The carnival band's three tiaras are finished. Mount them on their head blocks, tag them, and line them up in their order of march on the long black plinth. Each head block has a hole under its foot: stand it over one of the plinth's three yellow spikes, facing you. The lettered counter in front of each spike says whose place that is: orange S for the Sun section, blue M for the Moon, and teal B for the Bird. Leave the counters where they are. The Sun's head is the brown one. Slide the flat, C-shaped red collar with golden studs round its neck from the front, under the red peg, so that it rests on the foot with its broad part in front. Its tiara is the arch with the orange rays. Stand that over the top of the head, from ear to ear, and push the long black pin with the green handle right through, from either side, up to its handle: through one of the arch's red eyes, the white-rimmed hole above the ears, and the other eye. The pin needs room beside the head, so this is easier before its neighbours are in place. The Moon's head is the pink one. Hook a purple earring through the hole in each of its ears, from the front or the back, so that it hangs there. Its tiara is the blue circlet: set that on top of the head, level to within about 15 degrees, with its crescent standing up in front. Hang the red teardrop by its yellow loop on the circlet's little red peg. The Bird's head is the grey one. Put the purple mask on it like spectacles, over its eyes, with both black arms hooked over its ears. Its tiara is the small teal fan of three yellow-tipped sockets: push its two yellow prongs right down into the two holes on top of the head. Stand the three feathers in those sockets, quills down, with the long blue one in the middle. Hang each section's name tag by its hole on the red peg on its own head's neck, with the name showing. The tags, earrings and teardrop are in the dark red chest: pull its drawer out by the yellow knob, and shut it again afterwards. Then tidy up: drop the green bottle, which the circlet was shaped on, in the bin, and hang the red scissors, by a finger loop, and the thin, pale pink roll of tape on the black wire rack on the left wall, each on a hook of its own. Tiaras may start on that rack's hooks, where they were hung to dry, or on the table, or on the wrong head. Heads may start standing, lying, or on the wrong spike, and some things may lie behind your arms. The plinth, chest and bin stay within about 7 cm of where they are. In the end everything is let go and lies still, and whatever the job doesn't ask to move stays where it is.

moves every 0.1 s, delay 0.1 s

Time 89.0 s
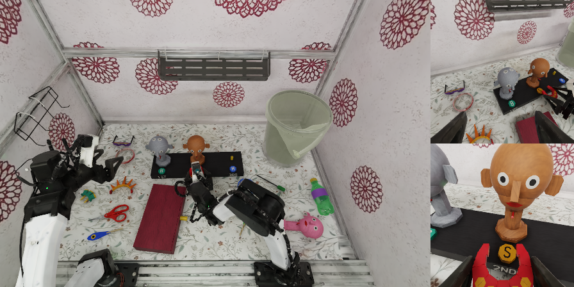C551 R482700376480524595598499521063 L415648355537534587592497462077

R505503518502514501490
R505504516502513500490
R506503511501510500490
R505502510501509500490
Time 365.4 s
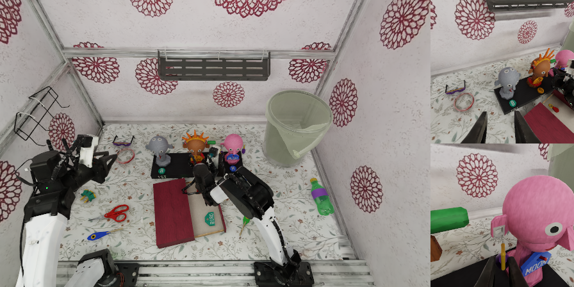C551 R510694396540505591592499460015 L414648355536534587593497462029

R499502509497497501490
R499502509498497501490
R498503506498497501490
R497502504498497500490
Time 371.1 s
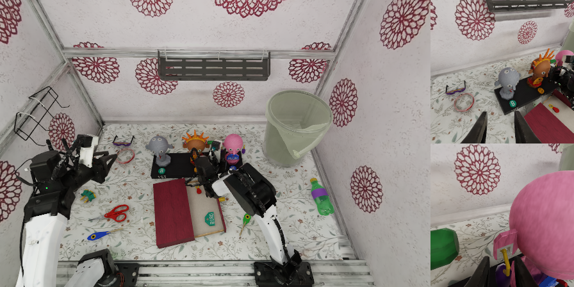C551 R511696402538511592592500462028 L414648355536534587593498462029

hold
hold
hold
hold
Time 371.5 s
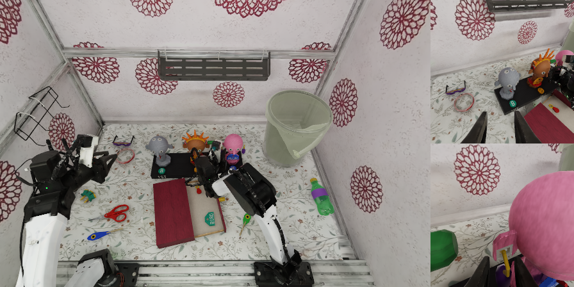C551 R511696402538511592592500462028 L414648355536534587593498462029

hold
hold
hold
hold
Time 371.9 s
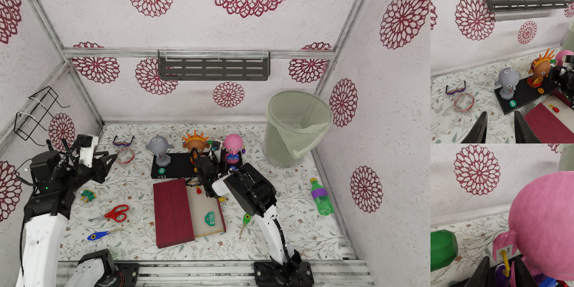C551 R511696402538511592592500461028 L414648355536534587593498462029

hold
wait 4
R496500491
R493499483
R489500473498498499500
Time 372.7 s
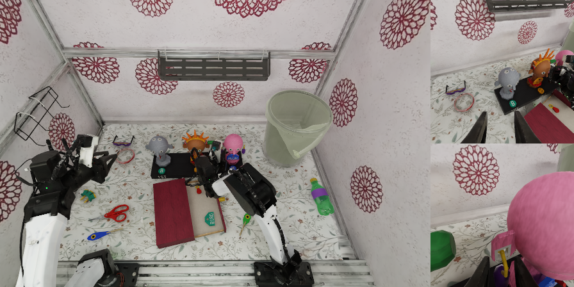C551 R511695402540511591592501460028 L414648355536534587593498462029

R485501466496496497500
R483502461491490494500
R484505460487486490500
R488508462484484488500
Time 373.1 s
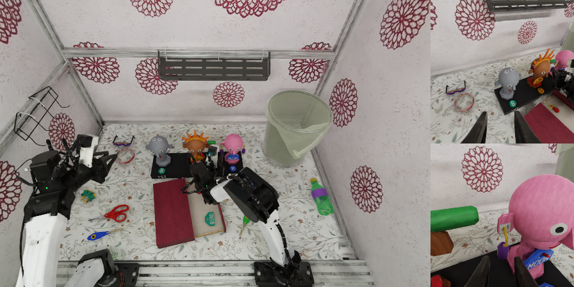C551 R507694391534514593594495467028 L414648355536534587593498462029

R487510465483481487500
R487514467482480486500
R487517467481479485500
R488518468480478485500
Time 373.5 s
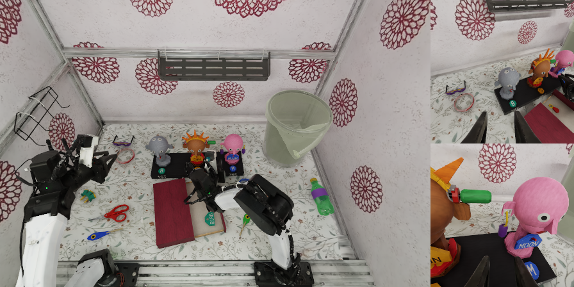C551 R504693381521524595597483483028 L414648355536534587593498462029

R489518468480478485500
R490518469480478484500
R491519469480478484500
R492521469479477483509
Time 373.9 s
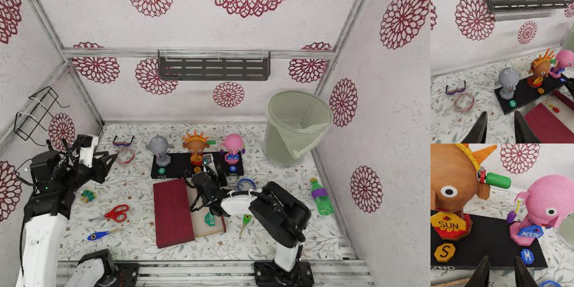C551 R502692374507536593596471504028 L414648355536534587593498462029

R493522468479477483509
R494521468479477483509
R495521468479478484505
R496521467479478484512
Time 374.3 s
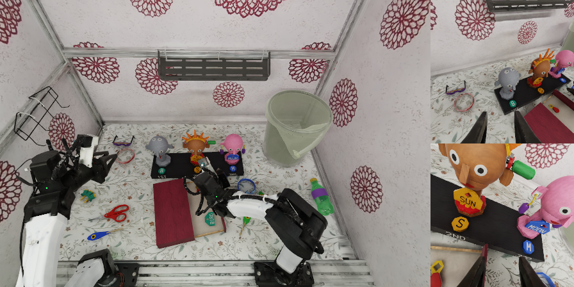C551 R501693368496551586589462527040 L414648355536534587593498462029

R496520467479477484510
R495517468479477484510
R494513469480477485505
R494511469481478486511
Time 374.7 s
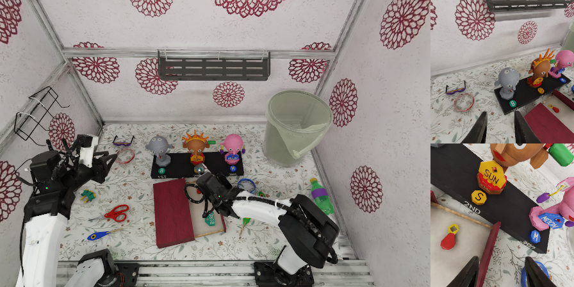C551 R500696360488566574576458549054 L414648355536534587593498462029

R496511468480478487509
R497512467480478486510
R497511467480478486505
R498511467480478486506
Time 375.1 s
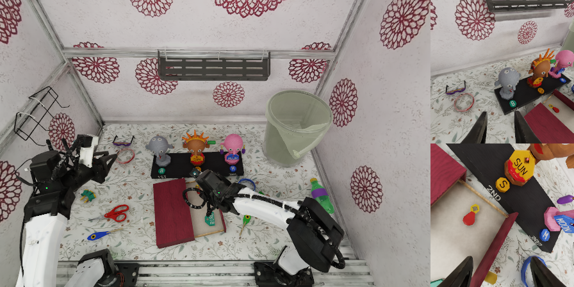C551 R498696353484578561561459568067 L414648355536534587593498462029

R499511466480478487500
R499512465479477487500
R500514464479477486500
R500516464479477486500
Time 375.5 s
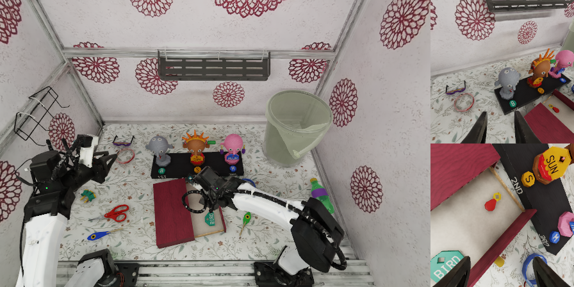C551 R497695347482587546543465583070 L414648355536534587593498462029

R501519464478478485500
R502523463477478484500
R502522463477478484500
R502523462478478484500
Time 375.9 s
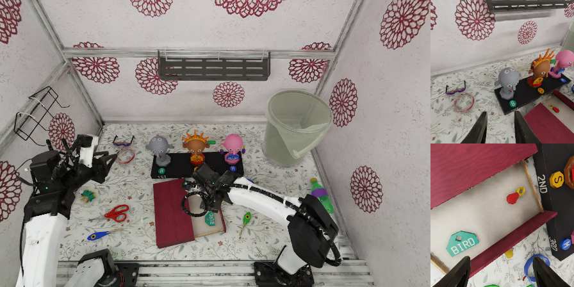C551 R496697341486594530524473593070 L414648355536534587593498462029

R502523462478478485500
R503521467482483488500
R504520471483485489500
R504519474485487491500
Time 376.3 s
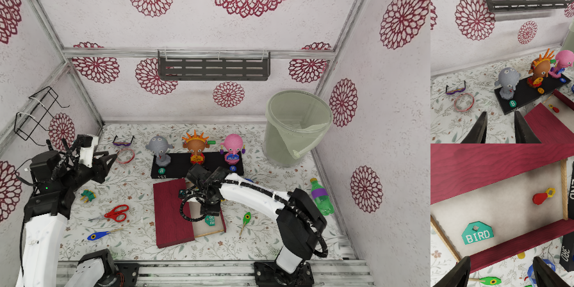C551 R496700336492598517507484598070 L414648355536534587593498462029

R502518476485488491500
R502519476486488491500
R503516478487491493500
R503516479488492493500
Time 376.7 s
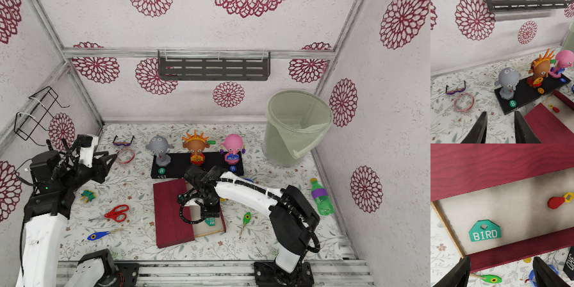C551 R495702333496599510499489599070 L414648355536534587593498462029

R503517480488492493500
R502517481488492493500
R503515481489494494500
R504512482491495495500
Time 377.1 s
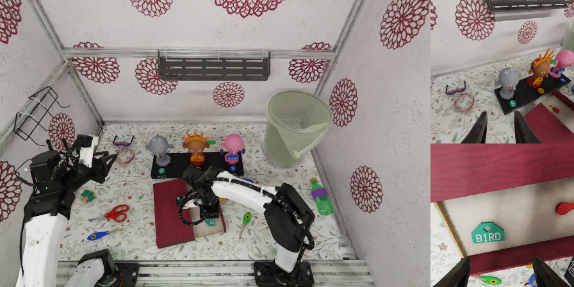C551 R494704333497600507495493600070 L414648355536534587593498462029

R504511483491496495500
R504510483491496496500
R504510484491496496500
R504509486493497496500
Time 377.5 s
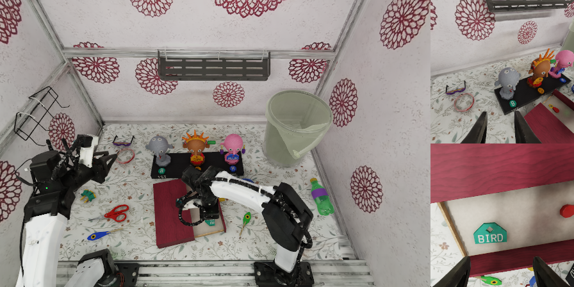C551 R494705331499600504493496600070 L414648355536534587593498462029

R504507490495498497500
R503504494497499498500
R502502497
R502502499
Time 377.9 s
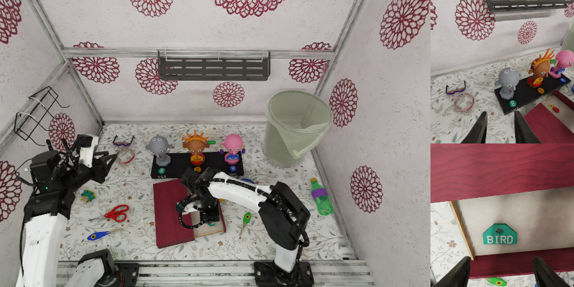C551 R495706329501600500491500600070 L414648355536534587593498462029

hold
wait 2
R499511502501501501500
R497519503502501501500
R496523504503501502500
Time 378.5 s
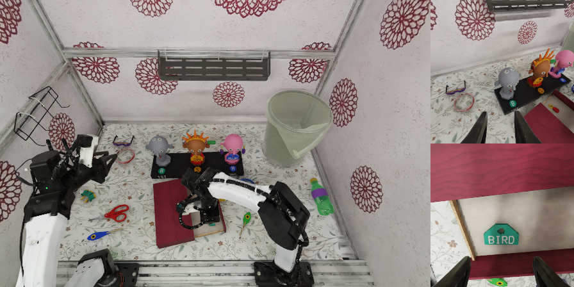C551 R496709328502600499491501600070 L414648355536534587593498462029

R495522504503501502500
R494517505503501503500
R494513505503501502500
R495510505503501502500
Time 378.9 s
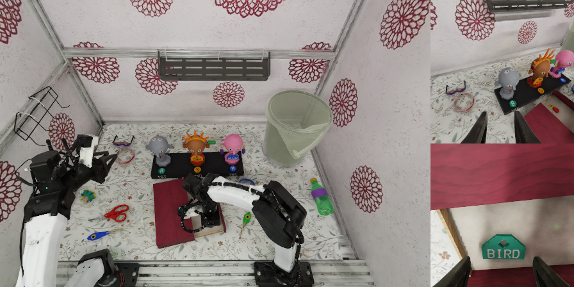C551 R496715328501600499490501600070 L414648355536534587593498462029

R497509503
R498509502502501501500
R499510502
R499510502501501500500
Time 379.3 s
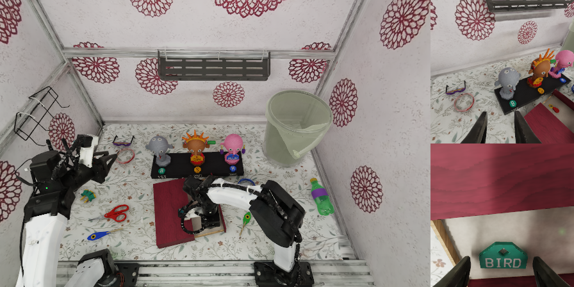C551 R496718328501600499490501599070 L414648355536534587593498462029

R499507502
R499504502
R498502503
R498502503
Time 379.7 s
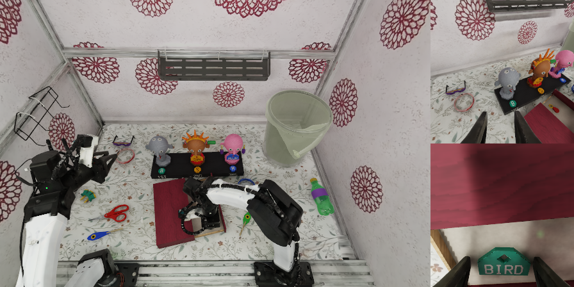C551 R496719328502600499490501599070 L414648355536534587593498462029

R498502503
R498502502
R499502502
R500501501501501500475
R500502501501501500475
R500501500500501500486
R502501499500501499492
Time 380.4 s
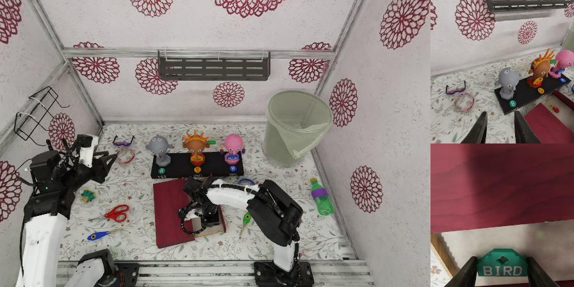C551 R495719328501600500491500600055 L414648355536534587593498462029

R502501499500500499492
R502501500500500499492
hold
hold
R502501500
R501501499
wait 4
R503487498499500499490
R505474498498501498490
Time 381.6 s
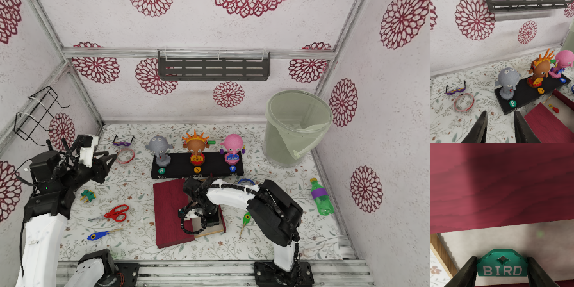C551 R495719328501600500491500600055 L414648355536534587593498462029

R501458502501503501490
R494443507504506505490
R485432515509510513490
R481427520513514517490
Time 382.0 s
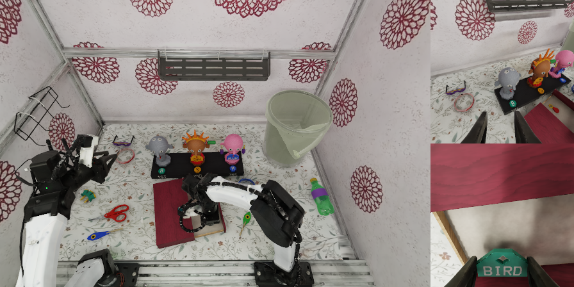C551 R495710329501600501495499600055 L414648355536534587593498462029

R477432522514515519490
R475439524514516520490
R473448526515517520490
R471452528515517521490
